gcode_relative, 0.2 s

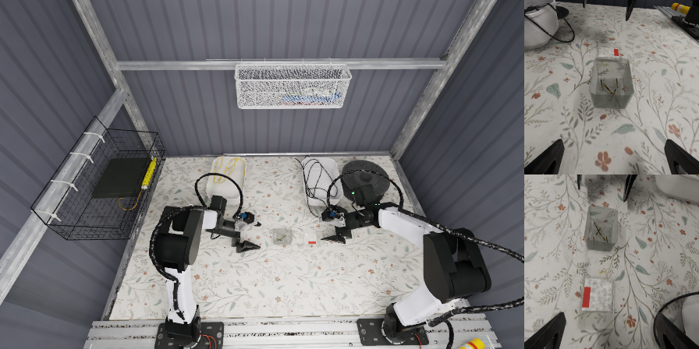R 313 -135 82, 14 74 -66, 98 -1 20, 83. L 309 100 34, -6 -91 -40, -100 4 7, 92. Camera -111 92 897, 64 -1 -77, -2 -100 0

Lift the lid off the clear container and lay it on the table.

T1 G91 G1 X-0.3 Y0.2 Z-0.3 A0.0 B0.0 C0.0 S84.0
T2 G91 G1 X-0.6 Y2.4 Z1.9 A0.1 B0.0 C0.1 S92.6
